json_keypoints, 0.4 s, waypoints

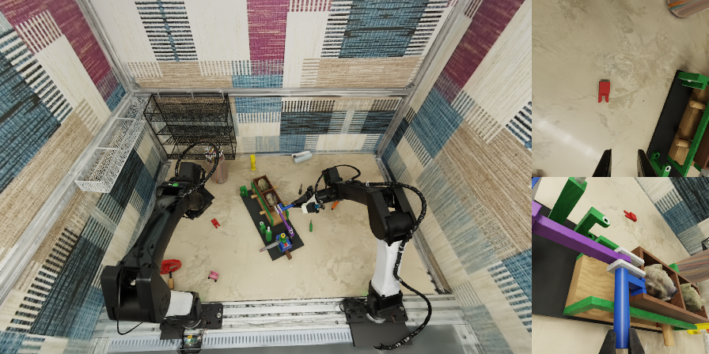R 379 -72 90, -3 92 -39, 66 31 68, 11. L 323 274 188, 39 -4 -92, 64 -70 31, 20. Camera -111 61 889, 62 -2 -78, -3 -100 0
{"right": {"points": [383.0, -182.6, 136.5, 369.2, -77.0, 79.1, 389.6, -67.4, 100.2]}, "left": {"points": [276.2, 278.9, 298.5, 335.8, 259.7, 194.3, 310.0, 287.9, 182.0]}}

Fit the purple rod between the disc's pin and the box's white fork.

{"right": {"points": [376.7, -187.6, 137.0, 364.9, -81.3, 81.8, 379.1, -75.0, 94.4]}, "left": {"points": [276.4, 278.9, 298.6, 336.1, 259.6, 194.3, 310.1, 288.0, 182.0]}}
